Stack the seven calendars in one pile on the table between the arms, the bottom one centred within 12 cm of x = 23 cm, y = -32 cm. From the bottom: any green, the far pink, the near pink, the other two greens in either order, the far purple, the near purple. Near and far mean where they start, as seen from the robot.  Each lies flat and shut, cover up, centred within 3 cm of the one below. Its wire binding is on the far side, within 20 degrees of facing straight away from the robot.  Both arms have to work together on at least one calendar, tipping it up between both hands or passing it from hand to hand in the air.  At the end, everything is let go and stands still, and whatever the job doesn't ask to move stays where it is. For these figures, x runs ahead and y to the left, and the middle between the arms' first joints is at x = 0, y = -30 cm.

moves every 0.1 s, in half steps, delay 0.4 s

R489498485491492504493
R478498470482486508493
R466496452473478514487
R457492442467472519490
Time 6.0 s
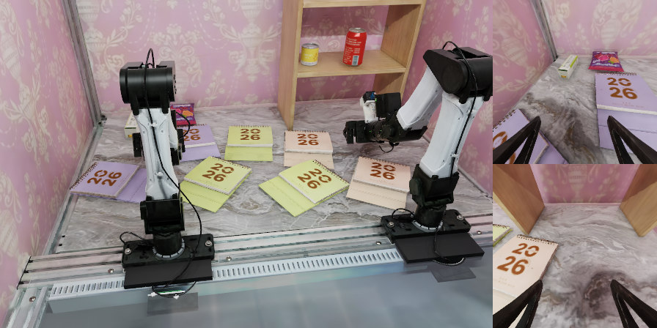C534 R589649520483549585598502518095 L432645500461534586592510538095

R450500437461468520485
R450508430455466522490
R449514424453466523486
R449516420453466523490
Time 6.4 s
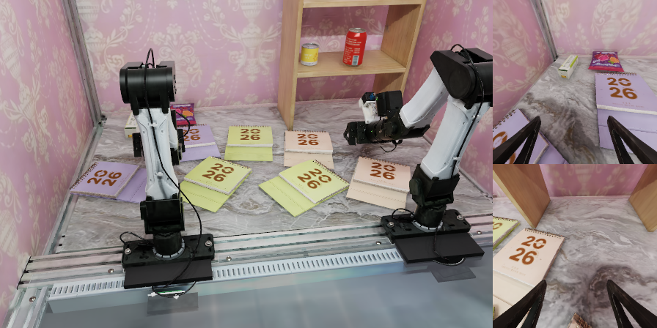C534 R586649515476555580597507524082 L432645500461534586592510538095

R448510420453464523485
R446504423455464522490
R447500425458464523485
R451502428461466521490
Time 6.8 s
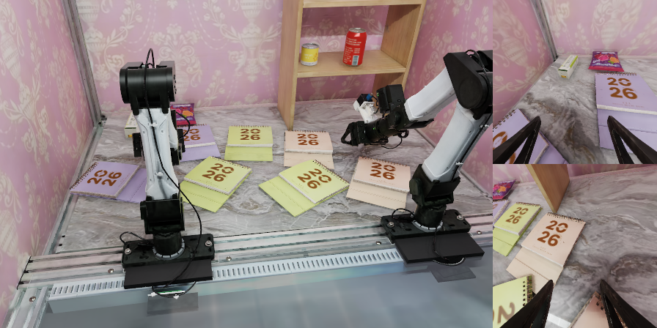C534 R579650506459566563591521536063 L432645500461534586592510538095

R460504439466472517495
R466504447472476515492
R470498456478478514492
R472494460481480513500
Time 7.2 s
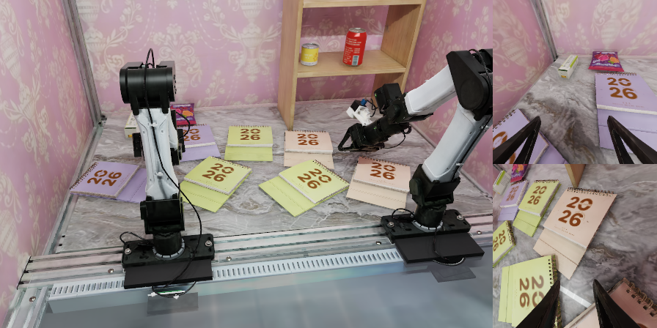C534 R573651496445572541582538543044 L432645500461534586592510538095

R472494466483482512500
R476492476489484509500
R480492478489486509495
R480492480489486509495
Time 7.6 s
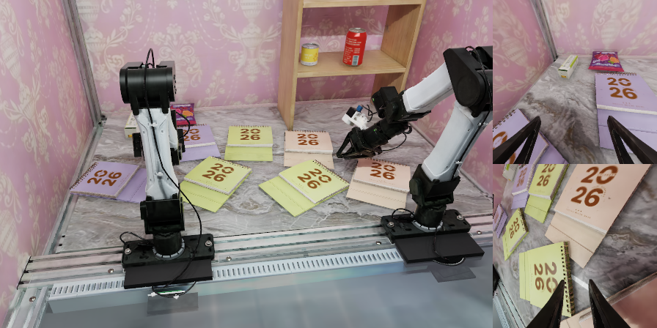C534 R569653489437573526575549543035 L432645500461534586592510538095

R480492478489486509500
R479492477489486509500
R480490480491488508500
R485490485494490507500
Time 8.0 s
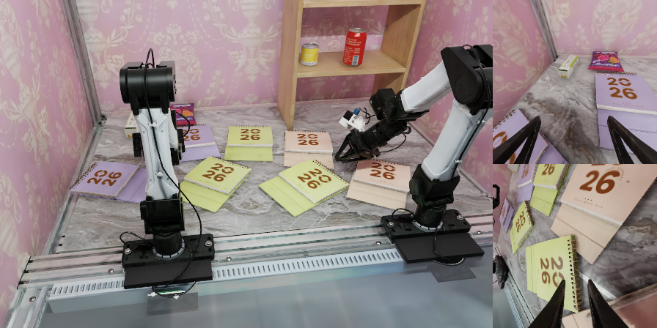C534 R567653486434573519572554544031 L432645500461534586592510538095

R487490490496492506500
R490490493497494503500
R490490493497494503500
R490490493497494503500
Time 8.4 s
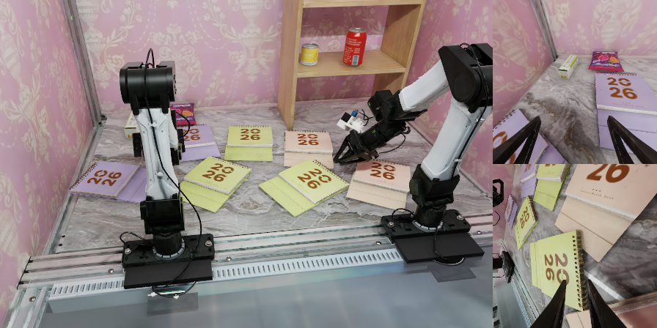C534 R566654484432572513569558544030 L432645500461534586592510538095

R491492495497494503500
R494496496
R497498497
hold
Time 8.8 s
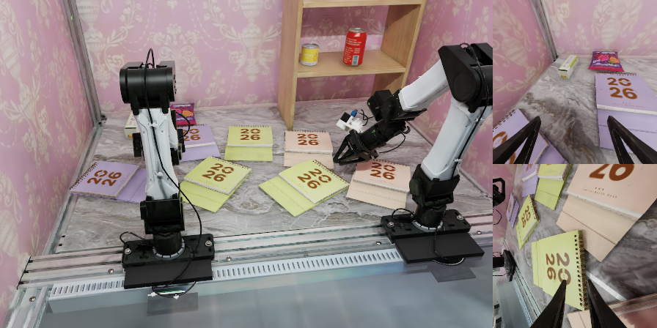C534 R565653483431571512568558544030 L432645500461534586592510538095

hold
hold
hold
hold
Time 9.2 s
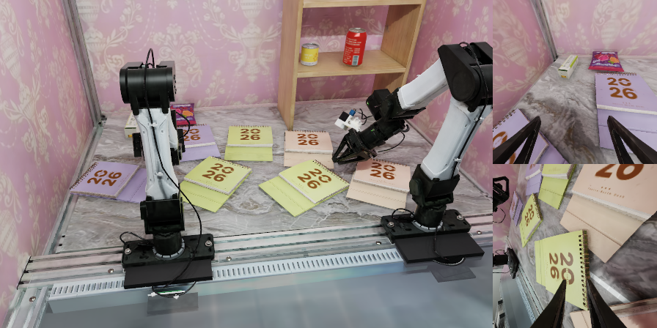C534 R564652483430571509566560545030 L432645500461534586592510538095

R496518502502498499500
R492534501502494499500
R494544501
R497546499
R501540497
R501536497503500497500
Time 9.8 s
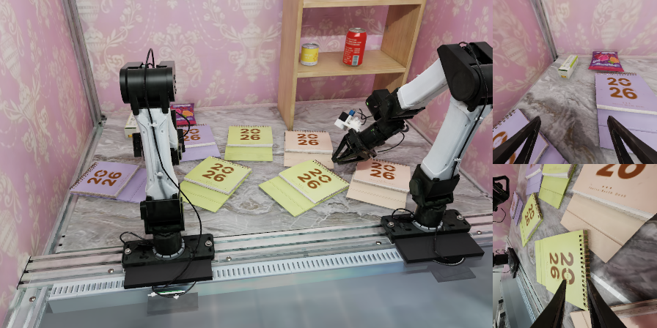C534 R564653483430571509566560546030 L432645500461534586592510538095

R498530496
R498528495501500493500
R499530492500502491500
R500532489500504489500
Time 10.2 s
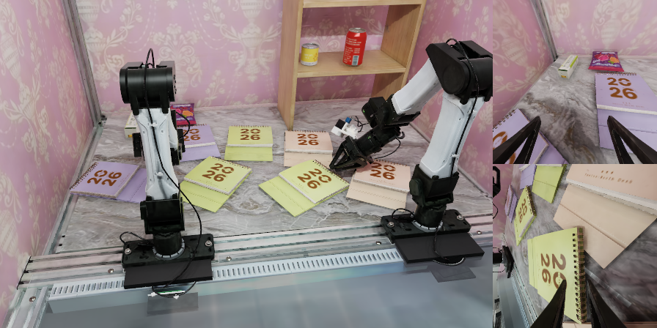C534 R563659483430571507565560546030 L432645500461534586592510538095

R502530490498506490500
R503528492497508488500
R507522495496508491500
R510522493496508491500
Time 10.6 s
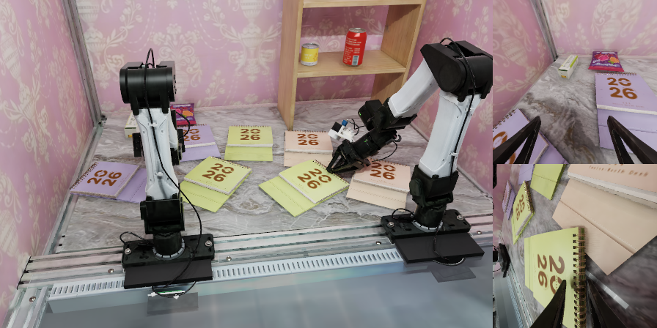C534 R561661482430572506564558550030 L432645500461534586592510538095

R512522493494508492491
R514522492494506492491
R511520491495506493495
R510520489495506493500
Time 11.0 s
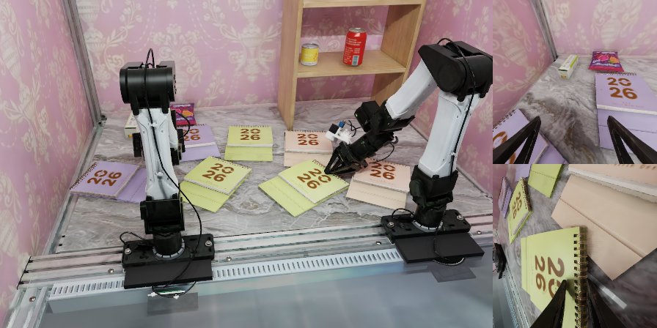C534 R560662482431572507565557550030 L432645500461534586592510538095

R510520489495506493500
R511518491495504493506
R510518489494502492490
R512518488494502492490
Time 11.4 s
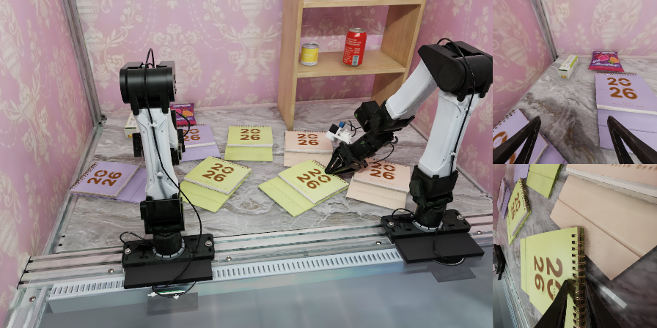C534 R560663483432573507566557550025 L432645500461534586592510538095

R512518488494502492490
R512518488496502491490
R513518490496502491490
R513518490496500491490
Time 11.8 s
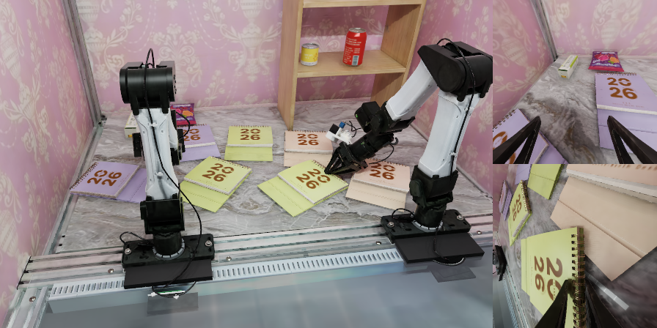C534 R560663483431572508565558549024 L432645500461534586592510538095

R513518490496500491490
R518506492498500495490
R522494495497500499490
R523484498498500501490
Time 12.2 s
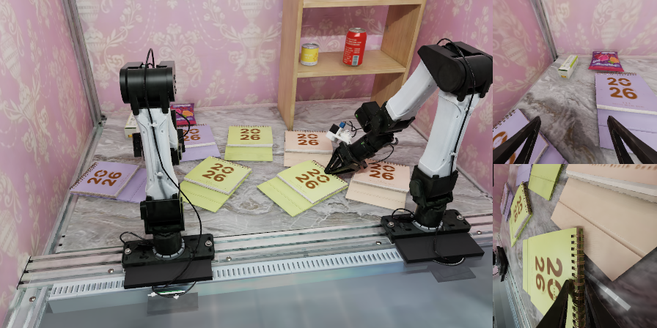C534 R559663483430571508566558548023 L432645500461534586592510538095

R523476498502498504490
R518478501504496500480
R513480505508496499481
R507482510513494499483
R506484513513494499483
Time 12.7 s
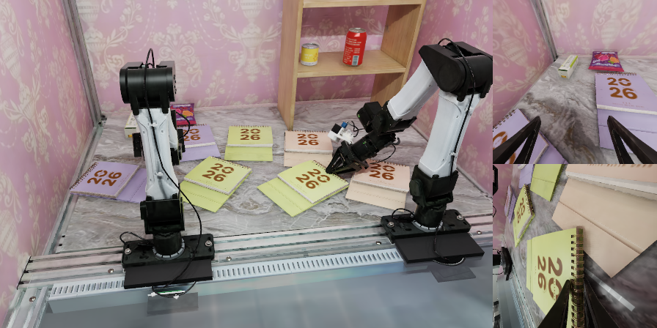C534 R560662482429570507565561545020 L432645500461534586592510538095

R505484515513494499483
R505484515514494498490
R505484515514496498490
R502488514514496498490
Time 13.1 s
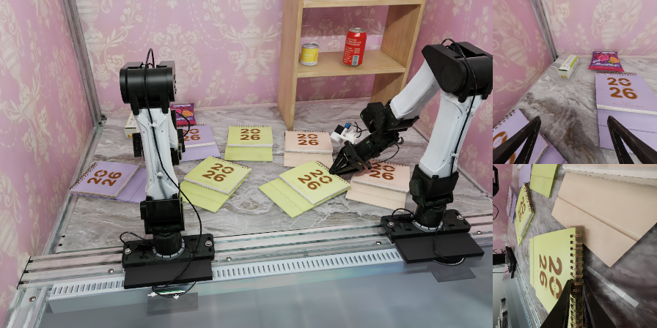C534 R562661480429570505565563542018 L432645500461534586592510538095

R502492514513498499490
R502496514508498499490
R502498514508500499490
R501500513506500499490
